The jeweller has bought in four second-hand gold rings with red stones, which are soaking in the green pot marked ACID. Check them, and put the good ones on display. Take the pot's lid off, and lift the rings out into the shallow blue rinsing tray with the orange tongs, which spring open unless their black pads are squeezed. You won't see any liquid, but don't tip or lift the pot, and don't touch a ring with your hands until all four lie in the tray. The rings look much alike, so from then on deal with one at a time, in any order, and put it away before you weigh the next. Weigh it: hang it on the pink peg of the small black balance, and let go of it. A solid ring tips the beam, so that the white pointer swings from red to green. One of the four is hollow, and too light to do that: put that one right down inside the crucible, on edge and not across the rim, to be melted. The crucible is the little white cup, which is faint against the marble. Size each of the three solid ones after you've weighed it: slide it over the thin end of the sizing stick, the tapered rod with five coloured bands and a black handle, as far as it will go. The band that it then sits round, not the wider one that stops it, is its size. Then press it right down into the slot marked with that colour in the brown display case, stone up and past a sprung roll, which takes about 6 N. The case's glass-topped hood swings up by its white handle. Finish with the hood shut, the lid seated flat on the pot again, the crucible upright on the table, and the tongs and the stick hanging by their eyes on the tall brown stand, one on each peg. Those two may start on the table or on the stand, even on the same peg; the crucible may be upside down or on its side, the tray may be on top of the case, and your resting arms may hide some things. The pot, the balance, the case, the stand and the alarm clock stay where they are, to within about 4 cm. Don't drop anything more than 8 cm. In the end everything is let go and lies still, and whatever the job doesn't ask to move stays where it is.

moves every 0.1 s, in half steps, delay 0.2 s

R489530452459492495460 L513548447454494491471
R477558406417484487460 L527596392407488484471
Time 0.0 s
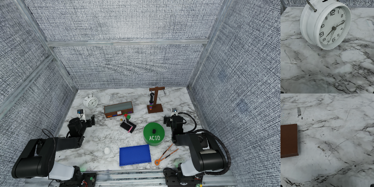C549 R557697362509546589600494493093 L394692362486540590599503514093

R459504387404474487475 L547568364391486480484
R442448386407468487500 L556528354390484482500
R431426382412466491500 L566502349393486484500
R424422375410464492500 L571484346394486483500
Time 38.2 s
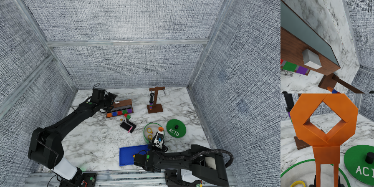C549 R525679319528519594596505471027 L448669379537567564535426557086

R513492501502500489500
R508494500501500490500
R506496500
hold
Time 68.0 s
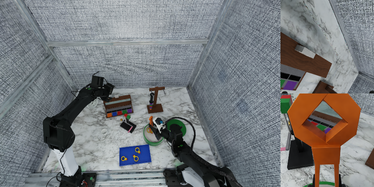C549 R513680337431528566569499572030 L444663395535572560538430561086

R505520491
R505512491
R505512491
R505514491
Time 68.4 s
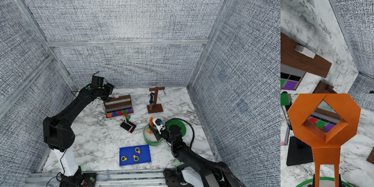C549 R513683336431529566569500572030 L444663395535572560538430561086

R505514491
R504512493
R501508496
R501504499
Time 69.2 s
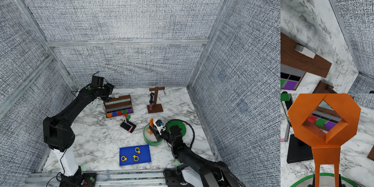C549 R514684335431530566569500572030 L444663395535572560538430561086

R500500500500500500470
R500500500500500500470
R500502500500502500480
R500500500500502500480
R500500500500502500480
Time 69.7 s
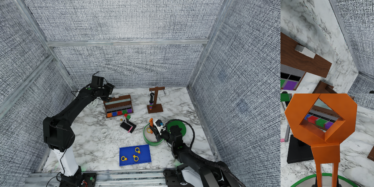C549 R514684335431530566569500572021 L444663395535572560538430561086

hold
hold
hold
hold
R501492493486500495490
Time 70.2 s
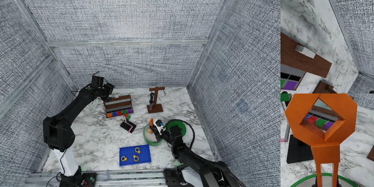C549 R514684335431529566569500572021 L444663395535572560538430561086

R502484486473500492490
R499430499481502494490
R497386516494506497490
R466392499506504503490
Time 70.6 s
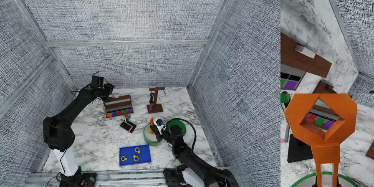C549 R515681335432532566570502571021 L444663395535572560538430561086

R437414478515502508490
R402466441509490511490
R391492429506488511490
R392508419502488513490
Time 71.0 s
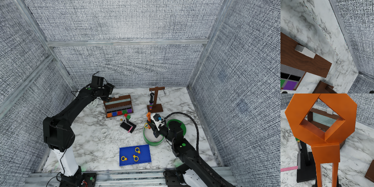C549 R507664333430527566568498573021 L444663395535572560538430561086

R395512416502490513490
R401510416501492514490
R403508416502494515490
R424510432504496517490
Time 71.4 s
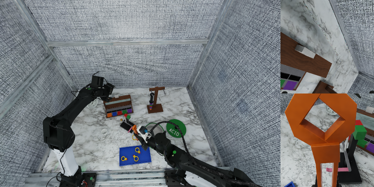C549 R486670315420528553555500584021 L444663395535572560538430561086

R442512451507498517490
R468514479507502517490
R481514494505502515490
R493518502503502511490
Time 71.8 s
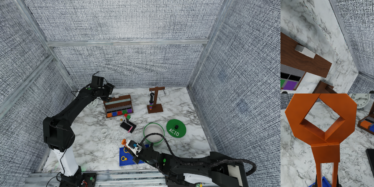C549 R474680301416531545547500588021 L444663395535572560538430561086

R499524501502502504490
R496506502
R497498500
hold
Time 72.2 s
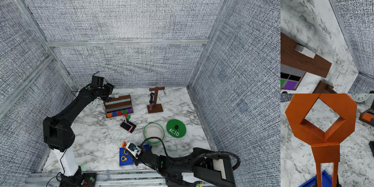C549 R474687301417531546548499588021 L444663395535572560538430561086

hold
R496498499
R496498499
hold
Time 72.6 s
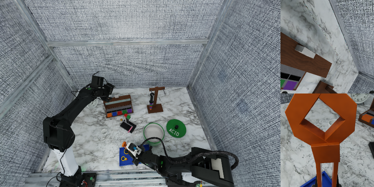C549 R474687301417530547549499587021 L444663395535572560538430561086

hold
hold
hold
R499498499500498500514 L501500501500500500460
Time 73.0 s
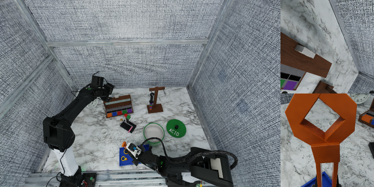C549 R474687301417529547549499587021 L444663395535572560538430561086

R499498499500498500506 L501500501500500500460
R499498499500498500505 L500500500501500501460
L501500501500500500480
L501500501500500500488
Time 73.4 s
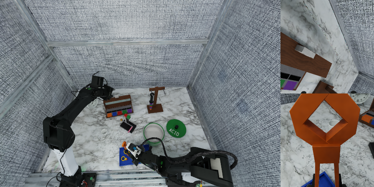C549 R474687301417529547549499587030 L444663395535572560538430561043

hold
hold
hold
hold
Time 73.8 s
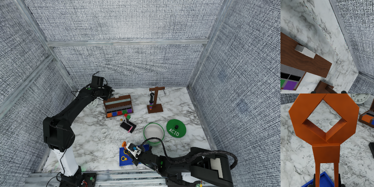C549 R474687301417529547549499587029 L444663395535572560538430561027

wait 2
R508492500498500487500 L515506457486502504500
R515484498496500478500 L529512413472502507500
R513434509502502491500 L553502370465506512500
R510406519509504502500 L568490343465510515500
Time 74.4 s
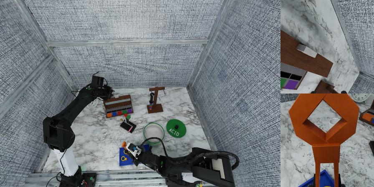C549 R474685301417531546548499588029 L444664393535573558538432563027

R534418560516516509500 L569488336468510517500
R555430598522528517500 L562494338470508519500
R579454625519540517500 L557502344473500518500
R589464626515546519500 L554506347474494517500
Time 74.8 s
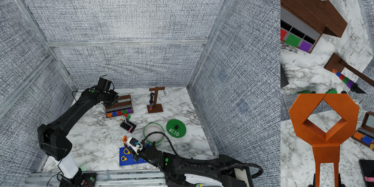C549 R477669306417522552553499585029 L459659372536581546548442566027

R600470619508548521500 L556518354475484513500
R605470616507548522500 L559530362475474510500
R612480612504548522500 L556576384471464511500
R616492607501548520500 L554614404470458513500
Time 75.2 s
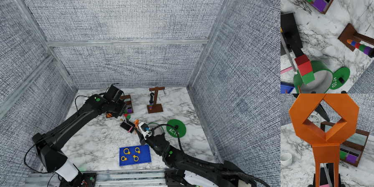C549 R493664328434513574575499567029 L473656347535586536553450568027

R619510599497546516500 L541654421464462516500
R623516594495546512500 L538678434461468513500
R624522590495542503500 L529672411452498511500
R622522588495540493500 L525652377445524504500
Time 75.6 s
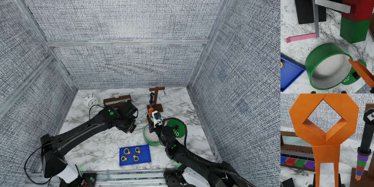C549 R513664346458510590591504542029 L484670329528593526547463580027

R606514585498530487500 L506606352440556495500
R591506582501522484500 L491578339437578489500
R555496574502512489500 L475560367446566494500
R528490568505506494500 L466548394456546501500
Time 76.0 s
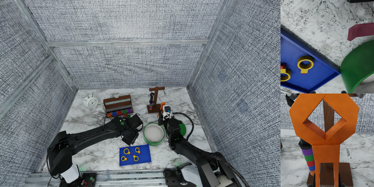C549 R534671359481519596598503518029 L486692312526596499558485580027

R506484554507500498500 L469532429469526504500
R501486541508498500500 L472526451479516508500
R509486532507500498500 L477520466485510508500
R510486531507500498500 L477518471488506511500
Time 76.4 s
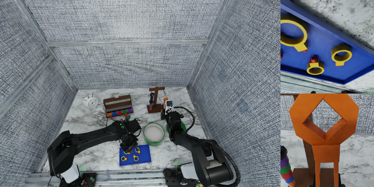C549 R540673369486521597599500514029 L485697300528593477574494568027

R508484524507502498500 L476520473488504511500
R504486517506500500500 L476520476489502512500
R502488510506500500500 L479518478489502512500
R502490510 L484512485492502509500
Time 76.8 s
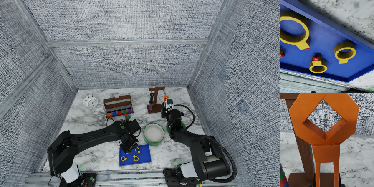C549 R541672372487521597599500514029 L484697299528593475575495566027

R502490510 L491510492495500506500
R502490510 L494508497
R503490508 L497504500
R503492505
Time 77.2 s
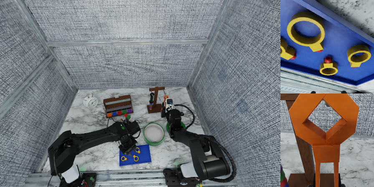C549 R540672372487521597599500514029 L482698297524593471576500565027

R502494504
R499498501
hold
hold
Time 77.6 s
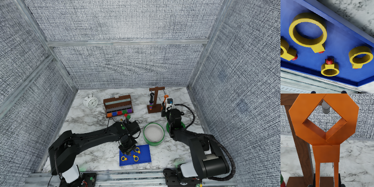C549 R541671373487519597599500513029 L482699296524593471576501565027

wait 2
R499502504 L514520502503496497500
R498502509 L527540503503492494500
R498500514 L527552500503492494500
R497500519 L525550499503494494500
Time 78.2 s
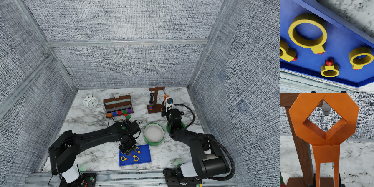C549 R541671374487518597599500514029 L482700296524593471576501565027

R498500520 L517536499503496494500
R498502520 L511530499503498497500
R499500513 L509518502
R500500506 L510508504
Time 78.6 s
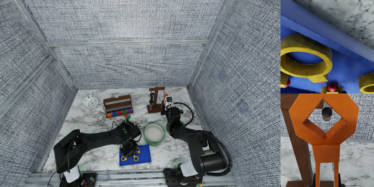C549 R540671377487519597599500514029 L483709295523593470575503567027

L512500505
L512500505
L510500504
L510500504
L507500504
L506500503
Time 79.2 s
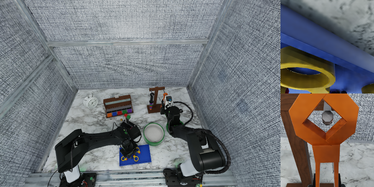C549 R540671378487519597599500514029 L483710295524593470574502567027

hold
hold
hold
hold
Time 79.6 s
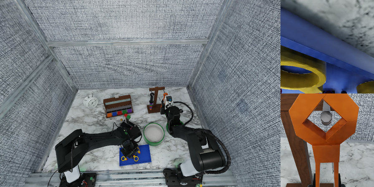C549 R540671378487518597599500514029 L484710295525592471574501567027

R498502511 L499498501500500500473
R496504523503500500500 L499498501500500500473
R496506529 L499498501500500500489
R496506529501500499500 L499498501500500500489
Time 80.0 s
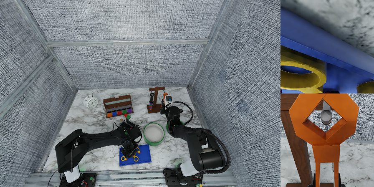C549 R540671379487519597599500514029 L484710295525593471574501567012

R497500519 L492468503503502503489
R499496510 L486436504505504507490
R500496503 L494412524532514494490
L508396545560526476490
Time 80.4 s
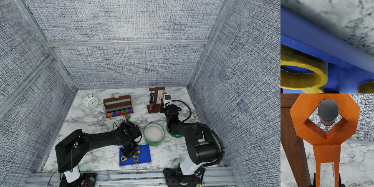C549 R540673383487519597599499514029 L483710295523593471574503567012

L506406554583544464490
L502428555595554467490
L495452557598560475490
L499456561601560480490
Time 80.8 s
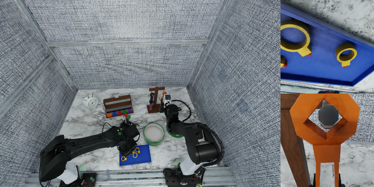C549 R540673383487519597599499514029 L483697299530595491581480556012

L502448566604560483490
L505438569608558484490
L507430570611556490490
L507424570614552493490
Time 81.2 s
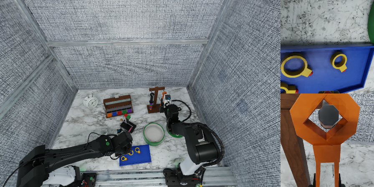C549 R540673383487519597599499514029 L478695303537591520590459517012

L507416570617546498490
L504410571618540501490
L501402568619532505490
L499396567621526506490
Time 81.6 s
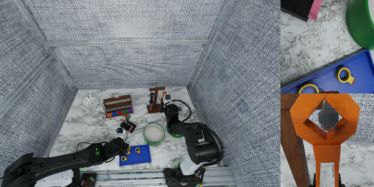C549 R540673383487518597599499514029 L474692308545576547589464473012

L496402558608520506490
L496408553598512502490
L508426553566504492490
L519442557540498485490
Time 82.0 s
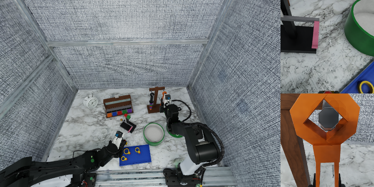C549 R540673383487518597599499514029 L470690314548555569584492447012

L524452554523496483490
L519454547516494482490
L525446538515496481490
L528440538514498478490
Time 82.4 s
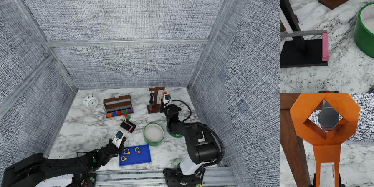C549 R540673383487518597599499514029 L469691319546547575584504446012

L527438533514498478490
L526436528516500479490
L527438521516500479490
L524438521516500479490
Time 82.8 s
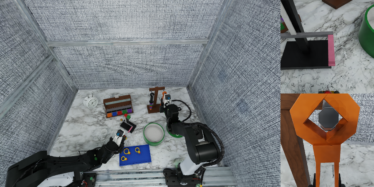C549 R540673383487518597599499514029 L469692321545548576585504447012

L524438521516500479490
L524438521515500481490
L521444519513500482490
L516456512511500485490
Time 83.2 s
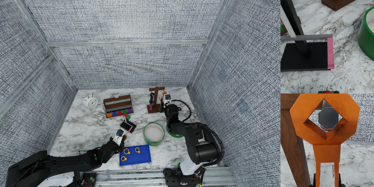C549 R540673383487518597599499514029 L470690322546546576585503447012

L509470505509500490490
L503482503505500494490
L501488501
hold
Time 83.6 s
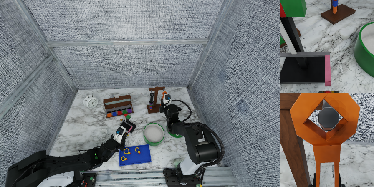C549 R540673383487518597599499514029 L473685324548540578585500447012

hold
L499504499
L499504499
L499504499
L499504499
L499504499
L497504500
L497504500
L497504500
L499504499
L499504499
L499504499
L497504500
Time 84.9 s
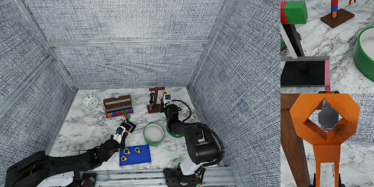C549 R540673383487518597599499514029 L473684324549538579585500447012

R500500500500500500534 L502504504
R500500500499500501534 L505502507
R500500500500500500519 L508502510
L512502514499502499490
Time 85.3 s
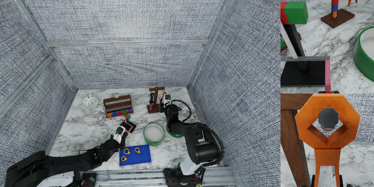C549 R540673383487518597599499514052 L473684324549538579585500447012

L514500518
L517498518
R504504469 L524494521501504496490
R509506439 L528494525504504496490
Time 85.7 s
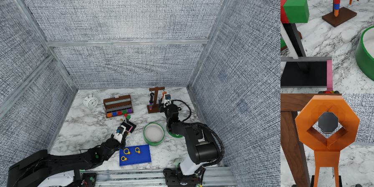C549 R540672383487518597599499514061 L473685326547539579586500448012

R519518407494504500500 L528498528505504494490
R524522395490510502500 L527500530504504493490
R495524407483514504500 L521506524503504494490
R464536417472516504500 L517510518501504496490
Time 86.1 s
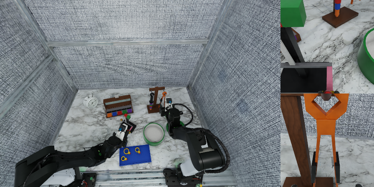C549 R541674374487519597599499513061 L475686329547540579586501449012

R410526441469508502500 L513508509
R384518455469502499500 L510502507
R404504502479500497500 L509496505
R434488540489500498500 L507496504
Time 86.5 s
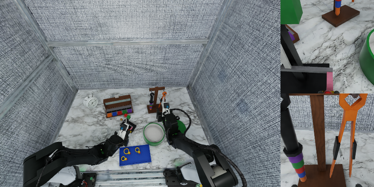C549 R531672363487524596599501513061 L476689331547540579586501448012

R481508539490506496500 L507496504
R498524517490506496500 L507498504
R507528498490504496500 L506498503
R507522495491504498500 L506500503
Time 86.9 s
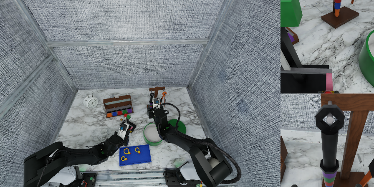C549 R518667368484526595599501516061 L477688331548539579585500448012

R505522494491504498500 L504498501
R507522495491504498500 L503498503
R504520496493502499500 L501498501
R503514497
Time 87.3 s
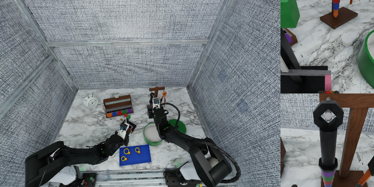C549 R519668368485528595599501515061 L477689332549539578585500447012

R500510497
R500508497
R501504499
hold
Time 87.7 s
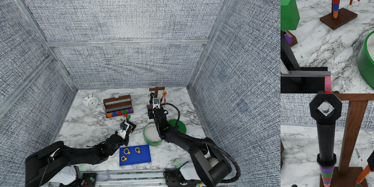C549 R519670368486530594599501514061 L477688332549538578585500447012

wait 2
R493500526501500501484 L499500499500500500524
R487496550503498500484 L500500500500500500524
R484490569504498501491 L499500499500500500519
R484472574510498504500
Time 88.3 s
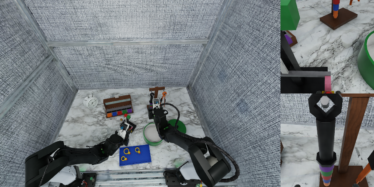C549 R519672369487532594599500514051 L477688332549538578585500447025

R484462563512498505500
R486466555512498505500
R488468535510496504500 L483516480491500510500
R491470522510496504500 L467532462481498518500
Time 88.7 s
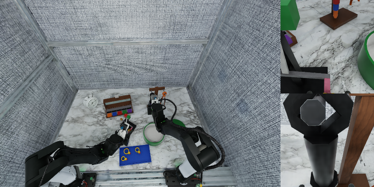C549 R518674378488533594599500512047 L477688332549538578585500447035

R492470512509496502500 L458536451465500530500
R492470512509496502500 L453540447448500540500
R492470512509496502500 L461530454441500544500
R492470512509496502500 L468518461437500543500
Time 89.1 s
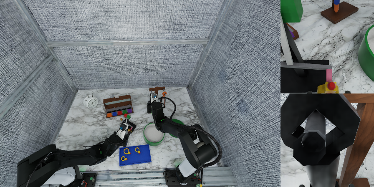C549 R518674380488533594599501512047 L475688329547546576585501447035

R493474510509498502500 L463518461436498544500
R495482506507498501500 L454520459434498546500
R497490503 L472504475444496538500
R499494501 L488492492453496531500
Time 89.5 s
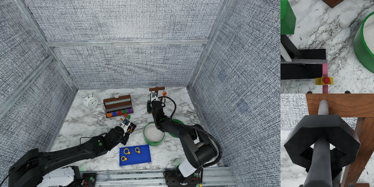C549 R517671382487531594599502513047 L476683328540567563584500446035

L487502491467496524500
L478518483475496518500
L467534473480498517500
L470532476484496515500
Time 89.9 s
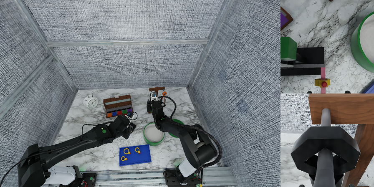C549 R517670382487529595599501514047 L478677330534578552584499446035

L475526483488496511500
L479522484489496509500
L484518488492496509500
L488514492495498506500
